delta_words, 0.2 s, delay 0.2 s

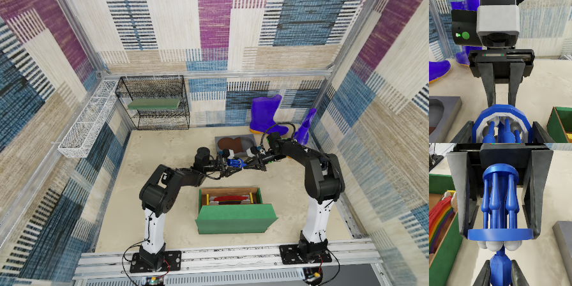R 146 760 478, -90 42 -12, -13 -1 99, 19. L 107 736 472, 99 9 14, 14 3 -99, 55. Camera 878, -1 77 63, 100 1 0

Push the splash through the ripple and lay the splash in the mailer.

R right 3 down 6 away 3 cw 1 tipright 1 close 18 L left 4 down 5 away 4 tipnear 1 ccw 1 close 25
